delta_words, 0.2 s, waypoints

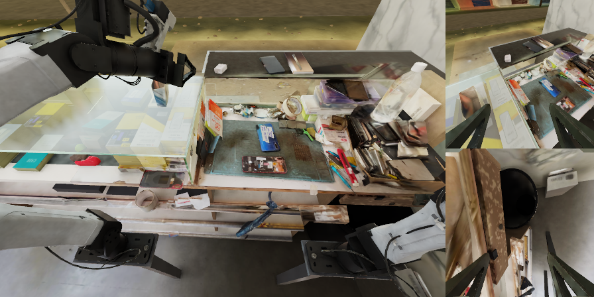R 564 538 165, 24 92 30, -8 33 -94, 91. L -120 215 458, 47 46 75, 85 -1 -53, 92. Camera 549, -2 77 64, 100 2 0

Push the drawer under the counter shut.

done
